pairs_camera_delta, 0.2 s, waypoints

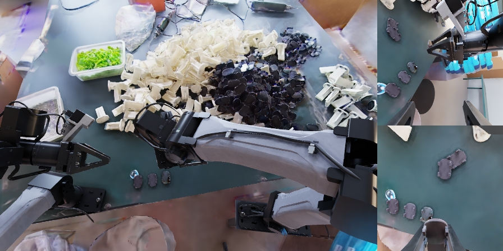R -48 92 562, -18 27 95, 95 -21 24, 27. L -215 86 476, 93 16 32, 34 -9 -94, 62. Camera 632, -4 -48 -87

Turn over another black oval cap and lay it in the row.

R: position x=+21 y=+36 z=+2 rotation rx=-11.7 ry=+11.2 rz=+1.5 grip=-10 | L: position x=+0 y=+0 z=+0 grip=+1
